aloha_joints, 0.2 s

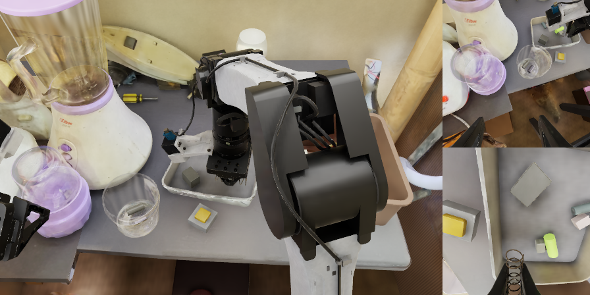R joints 15 114 83 -60 1 -63, 353 -47 59, -2 -1 -100, 98 -21 -1, 14. L joints 51 64 60 -74 39 68, 205 228 215, 59 -25 -77, -36 -93 2, 59. Camera -57 -20 665, 62 -2 -78, -3 -100 0
[0.895, 1.110, 1.048, -1.286, 0.673, 1.179, 0.62, 0.258, 1.989, 1.449, -1.048, 0.014, -1.100, 0.15]

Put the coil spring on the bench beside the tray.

[0.895, 1.110, 1.048, -1.286, 0.673, 1.179, 0.62, 0.256, 1.999, 1.463, -1.053, 0.008, -1.093, 0.11]
